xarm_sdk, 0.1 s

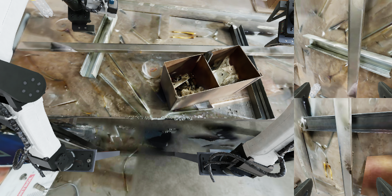R 463 -455 203, 37 2 -93, -93 6 -37, 93. L 480 206 233, 42 -4 -91, -91 1 -42, 94. Camera 49 -3 551, 37 1 -93, 2 -100 0
right.set_servo_cartesian([463.5, -454.7, 203.4, -158.1, 2.7, -92.9])
right.set_gripper_position(840)
left.set_servo_cartesian([480.2, 205.9, 233.3, -155.2, -1.7, -91.4])
left.set_gripper_position(847)

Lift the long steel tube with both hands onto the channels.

right.set_servo_cartesian([466.7, -451.9, 205.5, -156.7, 1.0, -89.4])
right.set_gripper_position(850)
left.set_servo_cartesian([460.5, 215.9, 210.5, -161.9, 0.6, -89.8])
left.set_gripper_position(850)
